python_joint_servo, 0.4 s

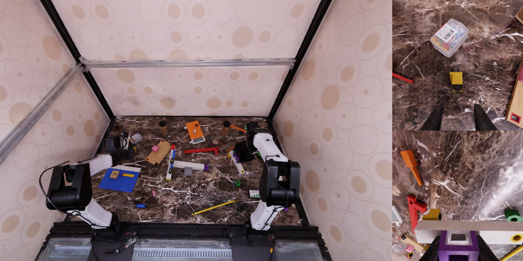R joints -2 100 77 -60 -15 64, 343 -273 106, 13 25 -96, -90 -38 -22, 38. L joints 5 95 47 -2 5 7, 406 333 62, 66 -1 -75, -4 -100 -2, 40. Camera -121 -72 885, 64 2 -77, 2 -100 -1
right.servo_j([-0.035, 1.741, 1.339, -1.047, -0.256, 1.125])
right.gripper.move(0.038)
left.servo_j([0.091, 1.650, 0.818, -0.027, 0.079, 0.126])
left.gripper.move(0.040)

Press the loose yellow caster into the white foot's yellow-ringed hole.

right.gripper.move(0.000)
left.servo_j([0.094, 1.663, 0.811, 0.012, 0.088, 0.132])
left.gripper.move(0.041)
